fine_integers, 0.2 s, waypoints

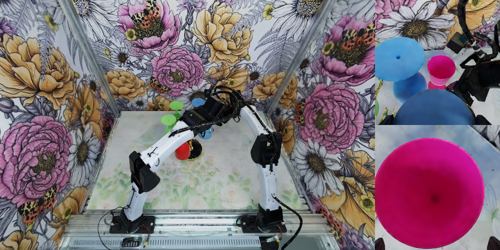R 545 -143 151, 38 46 -80, 74 -68 -4, 92. L 423 -49 329, 83 -17 -53, -16 -98 6, 73. Camera -128 50 878, 65 0 -76, 0 -100 0
54521,-14340,15126,-25153,-10863,-8040,9222,42304,-4871,32883,26330,-1723,14488,7319

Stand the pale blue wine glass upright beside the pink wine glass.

53907,-14914,18685,-24761,-11065,-8721,9340,41971,-4759,34725,25629,-1558,14913,3250
